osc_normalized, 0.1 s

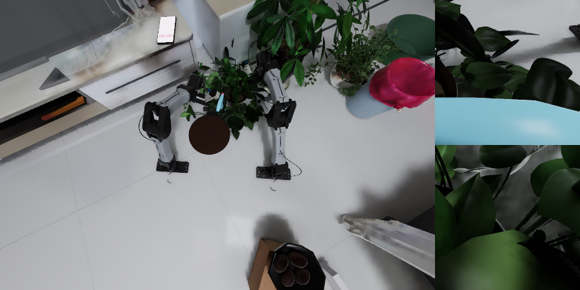R 535 -105 105, 21 53 -82, 68 -68 -27, 58. L 347 28 154, -16 -93 -33, -99 17 2, 91. Camera -76 -12 882, 26 6 -97, 7 -100 -4

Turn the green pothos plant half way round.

[0.025, -0.001, 0.047, 0.057, -0.065, -0.020, -0.26, 0.000, 0.000, 0.000, 0.000, 0.000, 0.000, -1.00]
